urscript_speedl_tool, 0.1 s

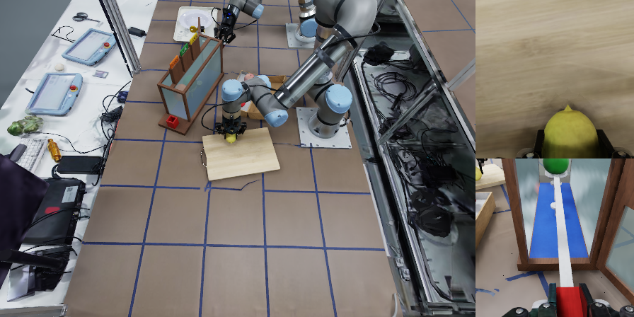R -70 922 1248, -35 52 -78, -92 -2 40, 25. L 2 968 656, 0 100 0, -100 0 -5, 49. Camera 1017, 3 87 49, 100 -4 0

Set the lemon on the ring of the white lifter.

speedl(in_tool([-0.034, -0.001, 0.020, 0.00, -0.05, 0.00]), a=5) # right
rq_move(253) # right
speedl(in_tool([0.020, 0.004, -0.226, 0.00, 0.00, 0.00]), a=5) # left
rq_move(229) # left
